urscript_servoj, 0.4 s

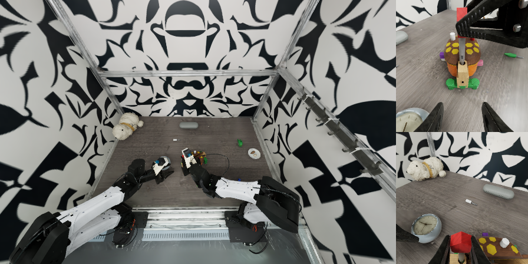R joints 59 83 35 31 27 8, 275 10 170, 82 50 -26, 52 -86 0, 23. L joints -26 60 17 17 31 16, 232 97 113, 45 -79 -42, -87 -50 0, 46. Camera -54 -57 801, 63 -1 -78, -1 -100 1
servoj([1.0298, 1.4497, 0.6046, 0.5459, 0.4790, 0.1416]) # right
rq_move(190) # right
servoj([-0.4586, 1.0548, 0.2948, 0.2966, 0.5435, 0.2779]) # left
rq_move(128) # left

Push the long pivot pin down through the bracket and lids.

servoj([1.0256, 1.5010, 0.5635, 0.6381, 0.4675, 0.1365]) # right
rq_move(255) # right
rq_move(126) # left
